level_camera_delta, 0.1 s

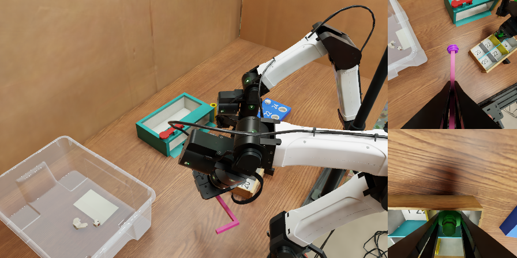R 164 747 764, -2 100 0, 45 1 90, 32. L 36 576 462, -22 85 47, 90 -1 43, 8. Camera 779, 0 66 75, 100 0 0

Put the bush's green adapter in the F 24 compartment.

R511507499500500496468 L500500500500500500492
